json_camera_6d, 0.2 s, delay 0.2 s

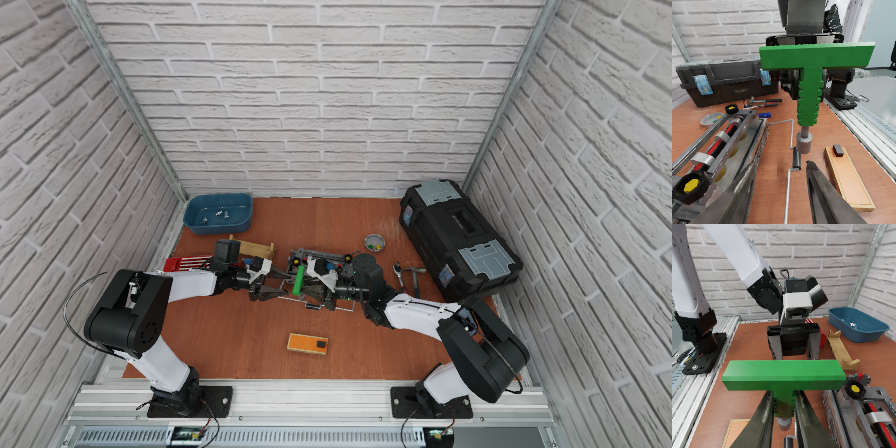R -87 162 765, -97 0 24, 16 -76 63, 19. L -141 170 827, 99 16 7, -9 81 -58, 42. Camera 886, 1 -64 -77
{"right": {"position": [-0.087, 0.162, 0.765], "rotation": [-0.177, -0.647, -0.742, 0.156, -0.763, 0.628], "gripper": 0.019}, "left": {"position": [-0.141, 0.170, 0.827], "rotation": [0.147, -0.569, -0.809, -0.087, 0.808, -0.583], "gripper": 0.042}}

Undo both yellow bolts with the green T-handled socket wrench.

{"right": {"position": [-0.087, 0.162, 0.765], "rotation": [-0.176, -0.646, -0.743, 0.156, -0.763, 0.627], "gripper": 0.000}, "left": {"position": [-0.164, 0.147, 0.829], "rotation": [0.236, -0.557, -0.797, -0.061, 0.810, -0.584], "gripper": 0.042}}
